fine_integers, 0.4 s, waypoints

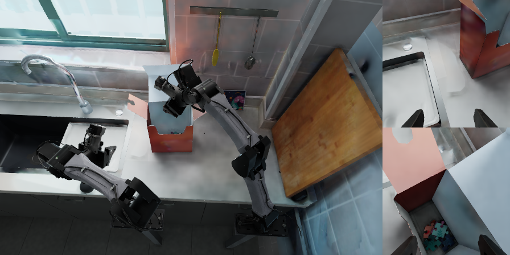R 387 141 276, 36 56 -75, 90 -43 11, 66. L 205 360 231, 77 -26 -58, -31 -95 1, 53. Camera -171 42 967, 54 1 -84, 5 -100 2
38654,14130,27601,-22490,-14851,-9332,6619,20498,36019,23113,26338,-4129,13558,5334

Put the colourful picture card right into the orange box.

40233,8712,34642,-18090,-11568,-7963,6542,20519,36000,23136,26307,-4123,13575,5320
